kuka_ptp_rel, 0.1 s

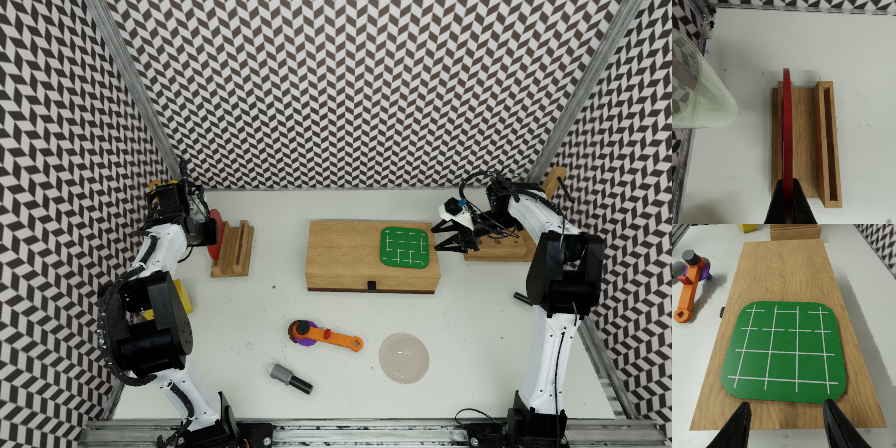R joints -5 127 107 -72 -58 -94, 434 -193 139, 3 85 -53, 100 -3 0, 51. L joints 15 102 79 -30 8 10, 455 408 141, 59 3 -81, 4 -100 0, 5. Camera -119 57 879, 63 1 -77, 0 -100 -2

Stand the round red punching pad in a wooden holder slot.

R: PTP_REL {A1 -0.08, A2 0.20, A3 -0.67, A4 1.69, A5 -0.07, A6 -0.22}
R: GRIP(50.3)
L: PTP_REL {A1 0.00, A2 0.00, A3 -0.06, A4 0.09, A5 -0.11, A6 0.02}
L: GRIP(24.8)
